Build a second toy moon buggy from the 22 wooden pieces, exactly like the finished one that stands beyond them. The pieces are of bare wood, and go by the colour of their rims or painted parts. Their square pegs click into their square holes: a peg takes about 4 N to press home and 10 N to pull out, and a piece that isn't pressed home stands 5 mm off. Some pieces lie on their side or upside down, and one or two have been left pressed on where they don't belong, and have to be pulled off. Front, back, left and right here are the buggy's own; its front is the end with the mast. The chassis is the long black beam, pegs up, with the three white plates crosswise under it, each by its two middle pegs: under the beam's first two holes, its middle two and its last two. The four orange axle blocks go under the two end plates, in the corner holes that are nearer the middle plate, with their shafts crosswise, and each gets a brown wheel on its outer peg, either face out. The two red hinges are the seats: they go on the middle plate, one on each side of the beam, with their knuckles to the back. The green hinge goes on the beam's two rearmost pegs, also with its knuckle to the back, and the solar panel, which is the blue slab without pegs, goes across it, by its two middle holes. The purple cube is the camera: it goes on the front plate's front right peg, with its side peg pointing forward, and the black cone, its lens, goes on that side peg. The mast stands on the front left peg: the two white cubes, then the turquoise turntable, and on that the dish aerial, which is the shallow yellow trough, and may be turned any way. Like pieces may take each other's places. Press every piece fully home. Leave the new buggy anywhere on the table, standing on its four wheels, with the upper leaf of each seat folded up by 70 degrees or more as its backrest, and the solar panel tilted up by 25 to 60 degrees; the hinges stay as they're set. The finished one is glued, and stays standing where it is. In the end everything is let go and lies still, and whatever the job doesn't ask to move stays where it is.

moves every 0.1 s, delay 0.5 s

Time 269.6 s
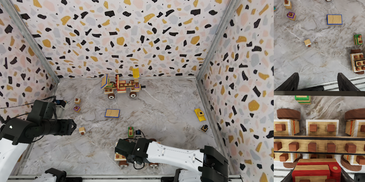C550 R491703312493596526600507502063 L412661335516587547599489488065

R498498500
R498498500
R497498500
R498498500
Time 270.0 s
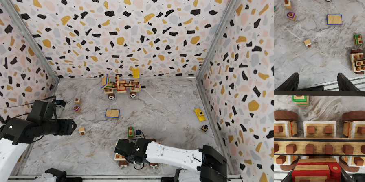C550 R492703313496596527600504502063 L412661335516587547599489488065

hold
R501501501500501500490
R503502502500501499490
R502502502
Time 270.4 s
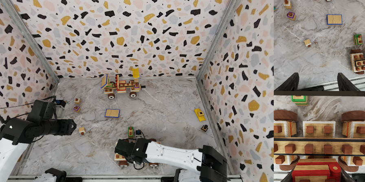C550 R492703313495596527600504502063 L412661335516587547599489488065

R502502502
R502502502
R502501501
R502501501
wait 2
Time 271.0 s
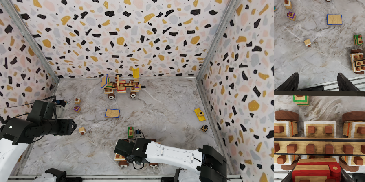C550 R492703313496596527600504502063 L412661335516587547599489488065

hold
hold
hold
hold
hold
R501500500
R501500500
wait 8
R501508500498500496490
R503517499497500491490
R502516499497500492490
R501510499498500495490
R499502499
hold
R502506497498500498490
R504510495497500497490
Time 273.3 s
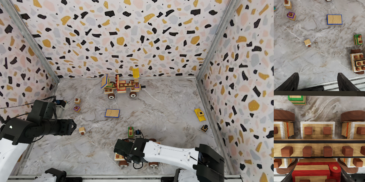C550 R493707313502597525600497502063 L412661335516587547599489488065

R508516491495500496490
R512522488493500494490
R515524486492500493490
R516525484491500492490
R515522484491499492490
R512517486492499494490
R497499496498500501490
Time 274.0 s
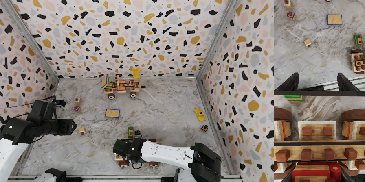C550 R493708313502597525600497502063 L412661335516587547599489488065

R488489503502500506490
R485483506504500508490
R481476509506500510490
R483478508506500509490
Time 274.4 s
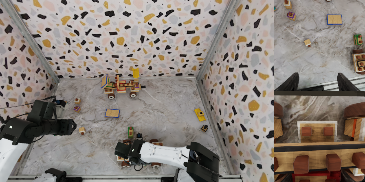C550 R497713311509597521600490502063 L412661335516587547599489488065

R487483506504500507490
R491488505503500505490
R491489505503500505490
R491489505503500505490
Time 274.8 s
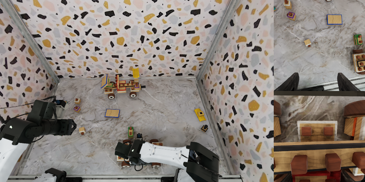C550 R496712312506597522600493502063 L412661335516587547599489488065

R491489505503500505490
R492489504503500504490
R493491504503500503490
R496494503
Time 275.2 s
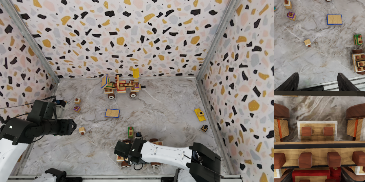C550 R495710312504597523600495502063 L412661335516587547599489488065

R499497502
hold
hold
hold
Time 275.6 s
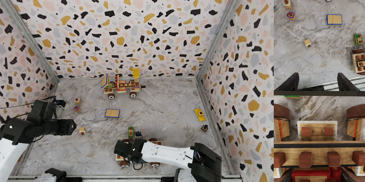C550 R493708313501597524600498502063 L412661335516587547599489488065

hold
hold
hold
R499503499
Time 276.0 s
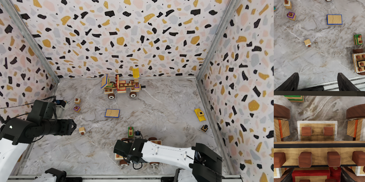C550 R493708313501597525600498502063 L412661335516587547599489488065

R500505498499500500490
R500507498
R499510499
R500512499
R501514498
R503516496
R504518495497500498490
R504518494496500498490
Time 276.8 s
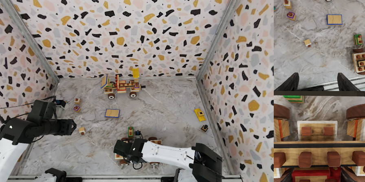C550 R493707313501597526600499502063 L412661335516587547599489488065

R504518493495500498490
R504517492494499498490
R504517490493499497490
R503516490493499497490
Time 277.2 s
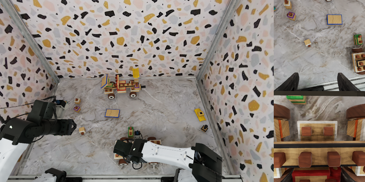C550 R492708314499596527600500502063 L412661335516587547599489488065

R503516490493499497490
R504515491494499497490
R504515491494499497490
R504514492494499498490
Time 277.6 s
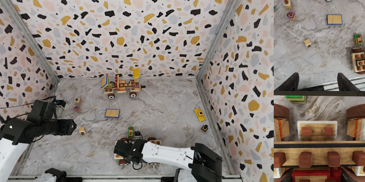C550 R492709314499596526600501502063 L412661335516587547599489488065

R504514492494499498490
R504513493495499498490
R502509495497500498490
R503507496497500498490
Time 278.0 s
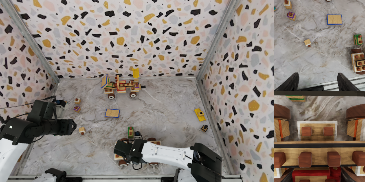C550 R492709313499597525600501502063 L412661335516587547599489488065

R504506496497500498490
R503503496
R502501498
hold
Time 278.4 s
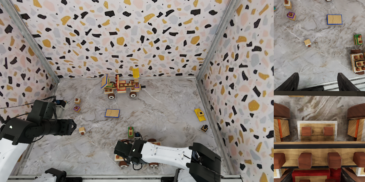C550 R492712312499597523600500502063 L412661335516587547599489488065

hold
hold
R502499497497500499490
R501498493494500499490
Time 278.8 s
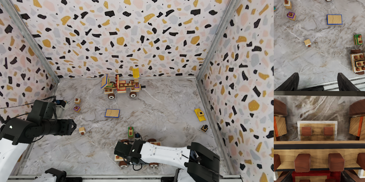C550 R492713311500598521600499502063 L412661335516587547599489488065

R500497491492500499490
R498495490491500500490
R496492492490500501490
R494490493490499502490
R494490493489499502490
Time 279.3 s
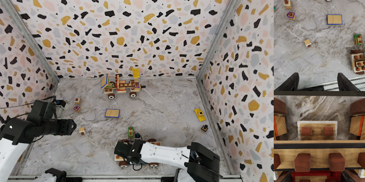C550 R493713311501598519600499502063 L412661335516587547599489488065

R495490493488499501490
R495489493487499501490
R495489493487499501490
R496488493487498502490
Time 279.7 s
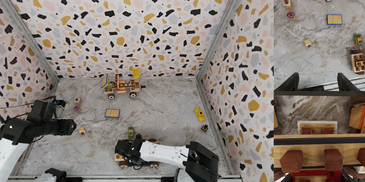C550 R494713308502600509600498501063 L412661335516587547599489488065

R497488492486498501490
R497487492487498501490
R497487492487498501490
R497486491489498501490
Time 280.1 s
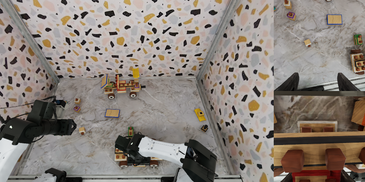C550 R493712307502600497600498501063 L412661335516587547599489488065

R498486490490499501490
R498486489491499501490
R498486488491499501490
R498485487492499501490
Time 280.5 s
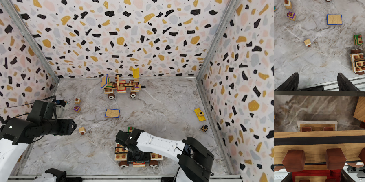C550 R493710306502599486600498501063 L412661335516587547599489488065

R498484487492499501490
R498484487493500501490
R498483487493500501490
R498483488494500501490
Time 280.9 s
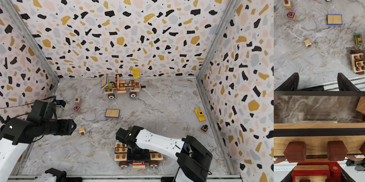C550 R493708304502598478600498502063 L412661335516587547599489488065

R498482489495500501490
R498481491496500501490
R498481492497500501490
R498477493
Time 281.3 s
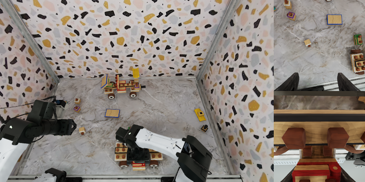C550 R493705302502596473600498502063 L412661335516587547599489488065

R499473494
R499464494501500501490
R500458494504500501490
R502466494504500501490
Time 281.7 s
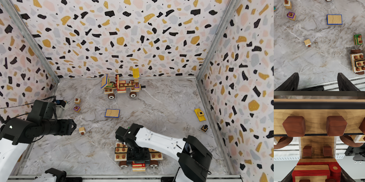C550 R493702301502596471600498502063 L412661335516587547599489488065

R505477494
R507487495
R505491496
R503491497
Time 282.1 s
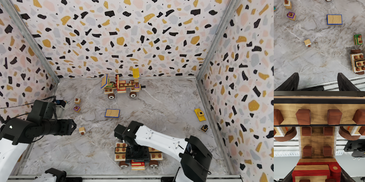C550 R491695301501596472600499503063 L412661335516587547599489488065

R502491497
R501492498
R500493499
R500496500
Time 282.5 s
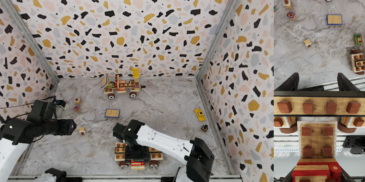C550 R492692300502596473600499502063 L412661335516587547599489488065

hold
hold
hold
hold
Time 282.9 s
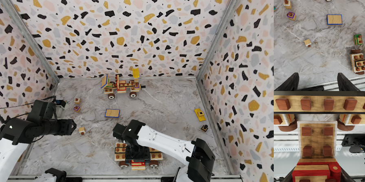C550 R493690299501597474600499502063 L412661335516587547599489488065

R498490501501499502490
R497480501501499503490
R495458502506499512490
R495443502509500518490
R487441508513503529490 L507499507502499495526
R478447514514505537490 L515498513505498489526
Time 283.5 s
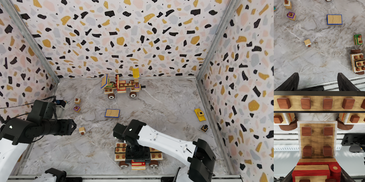C550 R493689299501597474600499502063 L412661335516587547599489488065

R463464526512508542490 L532494525509496477514
R447473538511510546490 L545491534511495467500
R439477546511510549490 L558482538512497456500
R435472551513508553490 L567472539514499449500
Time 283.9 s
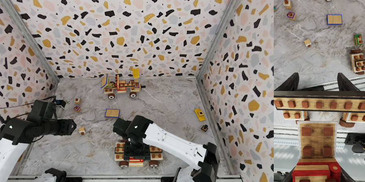C550 R490673301483597484598518503063 L412661335516587548599488488077

R443458551517505558490 L571461531513504444500
R451446550521503561490 L572452522513509442500
R466438541525500559490 L567444506510516441500
R477433532529497556490 L563440492509522442500
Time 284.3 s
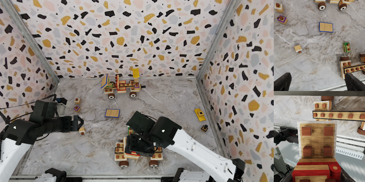C550 R484665307448585499585552496063 L421661342533577555594466492091

R489435521530495550490 L554441473506529447500
R497438512530494544490 L547443457506534451500
R501444504528494536490 L534455449506535461500
R503449498525494528490 L524467444506534469500
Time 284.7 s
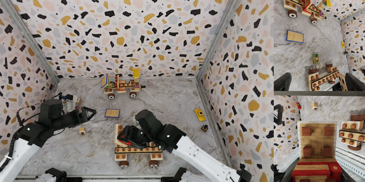C550 R474662321417554515554584496063 L440656349567547558564425488091

R502458496520495521490 L517479458507524480500
R502466497516496515490 L515489472507515487500
R501475498513497511490 L512491485507508492500
R501481499511498509490 L509495494506504495500
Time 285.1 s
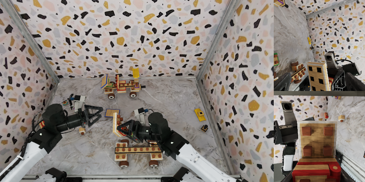C550 R473655327404519522522597511063 L454647342592509538518404479091

R501484499510499507490 L505496497504502497500
R501486500509499507490 L502498498504501498500
R501486500508500506490 L501498498503500499500
R501485500508500506490 L500499498503500499500
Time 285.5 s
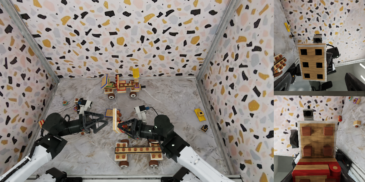C550 R474649326402506520510597521063 L459644333598493520498403476091

R501486499507500505490 L500500498503500499500
R501489499506500504490 L500500499503500499500
R501492500504500502490
R500496500
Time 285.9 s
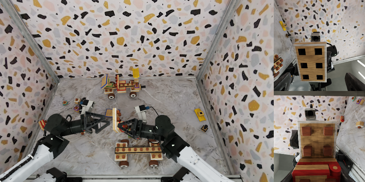C550 R474648326402503519508597523063 L460643332598492518496403475091

hold
hold
hold
hold
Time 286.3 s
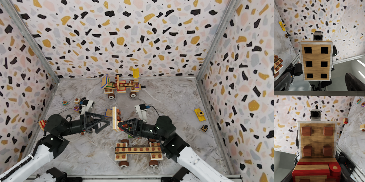C550 R474645326402498519504596528063 L460643332598491518496404473091

L502499501
L505498501
L510496502
L513494504
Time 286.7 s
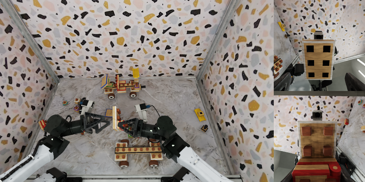C550 R474645326402498519504596529063 L460643332598490518495404472091

L514492505
L514488507
L512487506502498499500
L511488506502498498500
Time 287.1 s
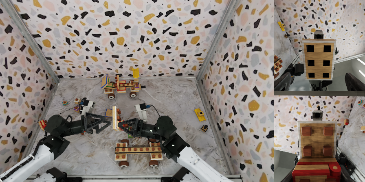C550 R474645326402498519504596529063 L462644331598490517495404472091

L509488505502498498500
L508488505503498498500
L505485504503499498500
R500498500 L504484504504499498500
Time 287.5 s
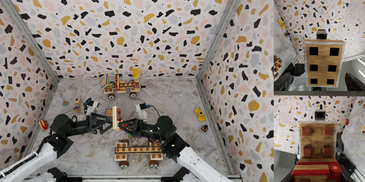C550 R474645326402498519504596529063 L467645332598492516496404474091

R500498500 L502484503504499497500
R500498500 L501485502503499498500
R500498500 L501485501503500498488
R500498500 L501486501503500498488
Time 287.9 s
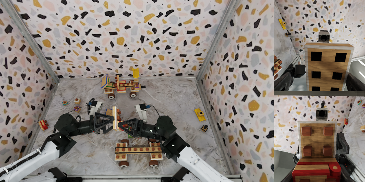C550 R474645326402499519504596529063 L469646333598493517497403475091

R500498500 L500486501503500498493
R500497500 L500490501
L500494500
L500497500
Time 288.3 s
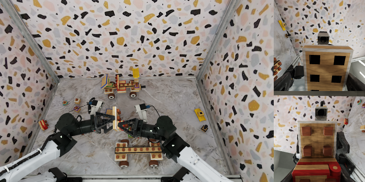C550 R474645326402499519504596529063 L470646333598493518497403474086

L500499500500500500492
L500500500500500500492
L500500500500500500495
hold
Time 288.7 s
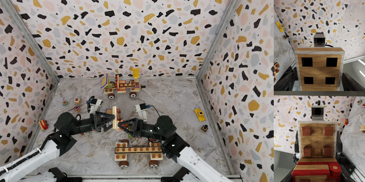C550 R474645326402499519504596529063 L470642333598490518496404472079

hold
hold
L500500500500500500460
L500500500500500500460
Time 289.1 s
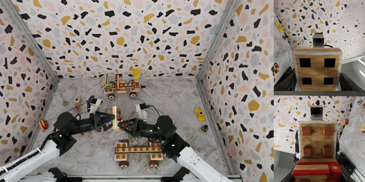C550 R474645326402499519504596529063 L470642333598490518495404472072

L500500500500500500460
L500500500500500500460
L500500500500500500460
hold
hold
